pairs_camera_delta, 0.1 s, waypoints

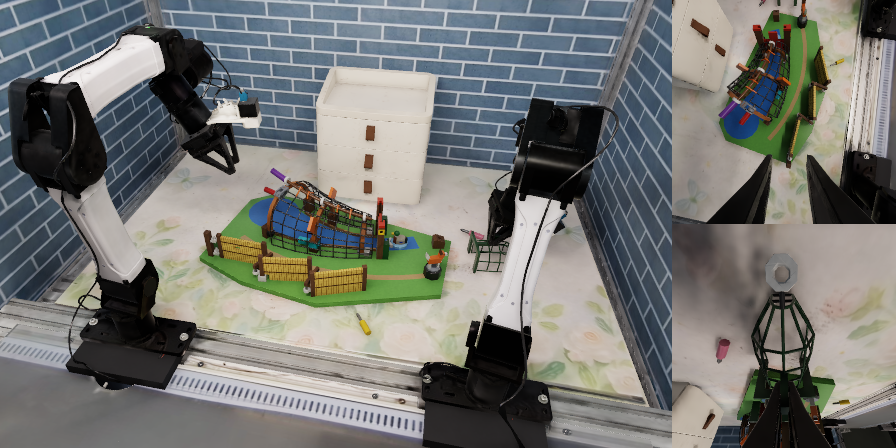R 334 30 987, -25 75 61, -4 62 -78, 7. L -202 -118 889, 49 70 51, -4 61 -79, 36. Camera 704, 0 -79 -62

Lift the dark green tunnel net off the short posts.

R: position x=+1 y=+5 z=-1 rotation rx=-0.3 ry=+0.3 rz=+1.0 grip=-7 | L: position x=+0 y=-1 z=+0 rotation rx=+0.2 ry=+0.4 rz=+0.2 grip=+1
